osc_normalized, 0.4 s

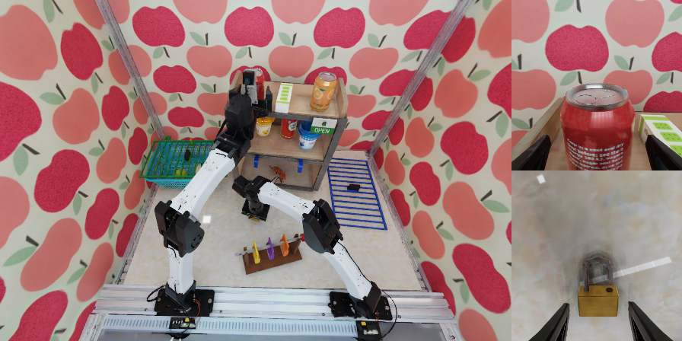R 319 63 26, 7 0 -100, -30 -95 -2, 58. L 538 76 497, 98 -12 16, -12 -99 0, 88. Camera -94 55 867, 62 1 -78, 2 -100 0

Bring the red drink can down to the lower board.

[0.076, -0.043, 0.206, -0.010, -0.150, 0.017, -0.88, 0.092, -0.030, 0.023, -0.010, -0.007, 0.016, -0.88]
